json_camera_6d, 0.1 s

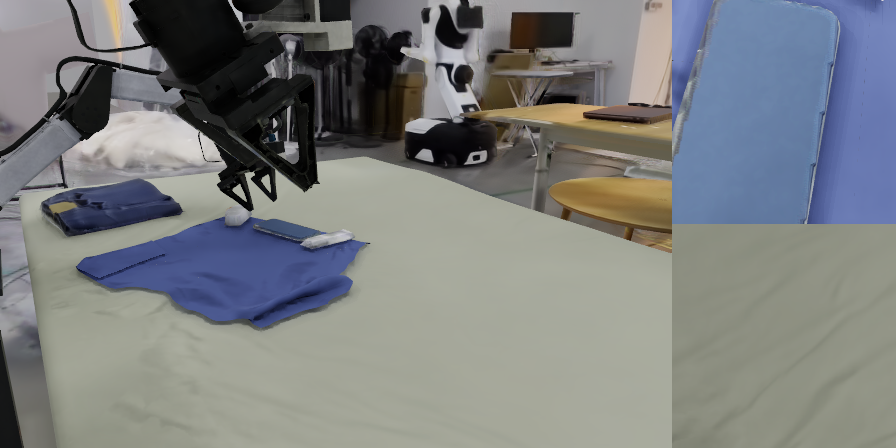R -50 -50 438, 43 75 51, 52 26 -81, 92. L -162 -52 1225, 49 87 -1, -44 24 -87, 91. Camera 402, 0 -95 -30
{"right": {"position": [-0.050, -0.050, 0.438], "rotation": [0.738, -0.613, 0.282, 0.523, 0.257, -0.813], "gripper": 0.092}, "left": {"position": [-0.162, -0.052, 1.225], "rotation": [0.755, -0.427, -0.498, -0.439, 0.235, -0.867], "gripper": 0.091}}

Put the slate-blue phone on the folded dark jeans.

{"right": {"position": [-0.050, -0.050, 0.438], "rotation": [0.738, -0.613, 0.282, 0.523, 0.257, -0.813], "gripper": 0.092}, "left": {"position": [-0.158, -0.062, 1.228], "rotation": [0.700, -0.461, -0.546, -0.486, 0.253, -0.836], "gripper": 0.092}}
